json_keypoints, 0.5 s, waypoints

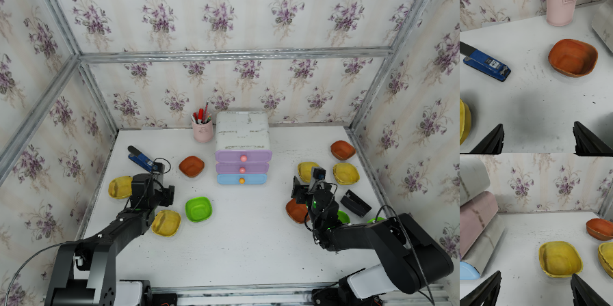R 366 -240 119, 98 -3 -22, -4 -100 -5, 80. L 369 285 92, 80 -5 -59, -13 -99 -9, 75. Camera -129 51 877, 64 -2 -77, -3 -100 0
{"right": {"points": [249.0, -236.2, 144.8, 368.1, -189.5, 121.3, 364.2, -289.6, 116.4]}, "left": {"points": [272.2, 291.4, 163.3, 362.6, 238.4, 88.0, 374.9, 332.2, 96.7]}}

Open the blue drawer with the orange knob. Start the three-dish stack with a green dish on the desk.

{"right": {"points": [251.8, -156.1, 147.1, 371.3, -119.5, 119.6, 364.8, -208.1, 117.0]}, "left": {"points": [285.3, 293.5, 187.7, 330.6, 215.9, 97.8, 372.5, 288.2, 95.4]}}
